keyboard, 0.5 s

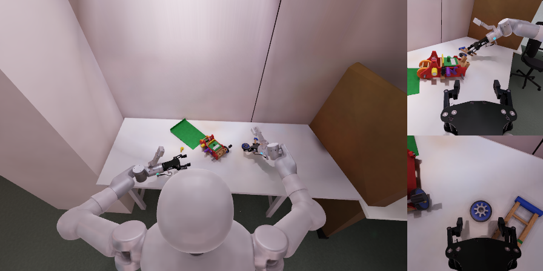R 287 1057 762, -31 70 65, 90 1 43, 69. L -110 954 596, 93 6 36, 36 -21 -91, 65. Camera 1109, -1 78 63, 100 1 0

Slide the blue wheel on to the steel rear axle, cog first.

R> a3 f12 w11
